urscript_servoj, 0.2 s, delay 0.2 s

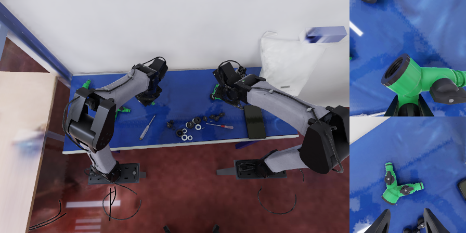R joints 30 92 61 -41 19 57, 317 -182 91, 40 -14 -91, -48 -87 -8, 48. L joints -30 109 75 -53 -10 -75, 323 162 51, 12 13 -98, 71 -70 -1, 22. Camera -19 53 802, 32 -1 -95, -3 -100 0
servoj([0.5311, 1.5984, 1.0596, -0.7222, 0.3348, 1.0010]) # right
rq_move(123) # right
servoj([-0.5217, 1.9000, 1.3121, -0.9280, -0.1658, -1.3107]) # left
rq_move(195) # left

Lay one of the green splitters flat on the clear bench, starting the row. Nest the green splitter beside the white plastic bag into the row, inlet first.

servoj([0.4080, 1.4951, 0.9412, -0.5194, 0.1231, 0.4732]) # right
rq_move(126) # right
rq_move(255) # left
